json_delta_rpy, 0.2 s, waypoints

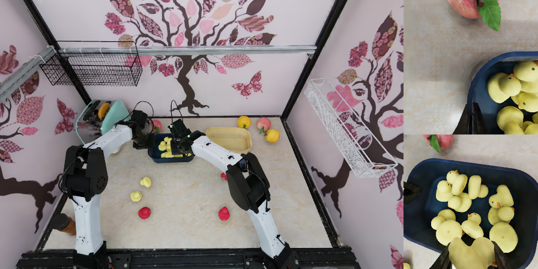R 450 47 98, 50 29 -82, 28 -95 -17, 46. L 502 205 51, 34 -10 -93, 2 -99 12, 6. Camera -64 -53 796, 65 -1 -76, -2 -100 0

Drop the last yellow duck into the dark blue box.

{"right": {"position": {"x": 29.1, "y": 13.8, "z": 11.8}, "rotation": {"roll": 2.9, "pitch": -2.8, "yaw": 3.2}, "grip": 0.00}, "left": {"rotation": {"roll": 0.0, "pitch": 0.1, "yaw": 0.0}, "grip": 0.00}}
